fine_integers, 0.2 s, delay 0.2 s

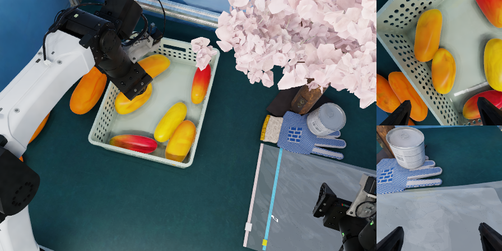R 371 -309 59, 81 1 -59, 1 -100 -1, 92. L 463 255 145, 25 3 -97, -45 -88 -15, 85. Camera 161 6 762, 35 11 -93, 31 -95 0
37136,-30916,5922,-27884,-12,-14248,9167,46312,25486,14465,-29351,7382,-3622,8501

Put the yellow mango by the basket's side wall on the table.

37135,-30917,5923,-27884,-12,-14249,9180,45870,25358,13515,-29114,7560,-2913,8614
